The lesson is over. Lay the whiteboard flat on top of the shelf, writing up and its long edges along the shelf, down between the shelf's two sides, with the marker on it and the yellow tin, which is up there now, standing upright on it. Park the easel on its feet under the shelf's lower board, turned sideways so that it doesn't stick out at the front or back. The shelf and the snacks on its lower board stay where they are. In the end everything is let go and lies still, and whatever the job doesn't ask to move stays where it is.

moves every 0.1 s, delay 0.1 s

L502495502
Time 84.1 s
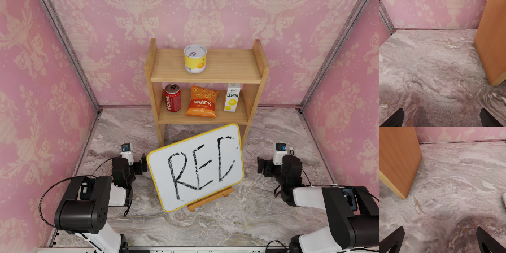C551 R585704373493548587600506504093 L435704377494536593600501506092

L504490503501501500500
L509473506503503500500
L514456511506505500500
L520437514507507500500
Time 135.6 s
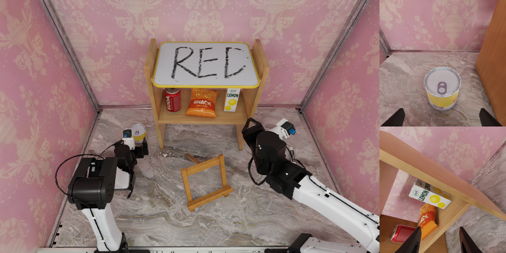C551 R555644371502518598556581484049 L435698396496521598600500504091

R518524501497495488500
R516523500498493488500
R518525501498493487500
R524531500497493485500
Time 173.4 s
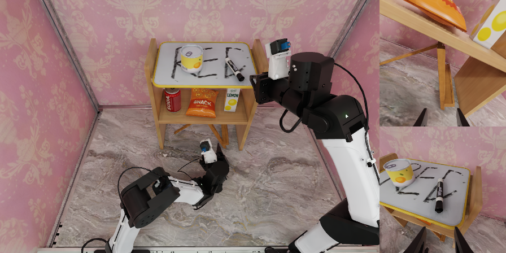C551 R547593374471532590595499530036 L524684376506510599590457499035

hold
hold
hold
hold
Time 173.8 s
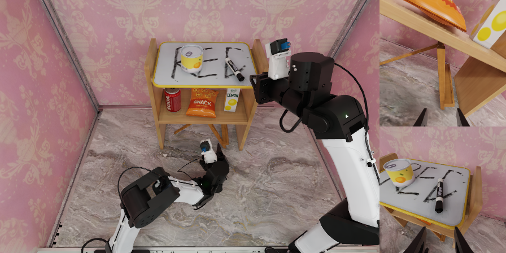C551 R547593374471532590595499530036 L524684376506510599590457499035

hold
hold
hold
hold
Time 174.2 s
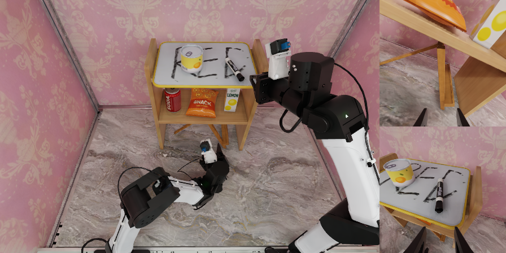C551 R547593374471532590595499530036 L524684376506510599590457499035

done
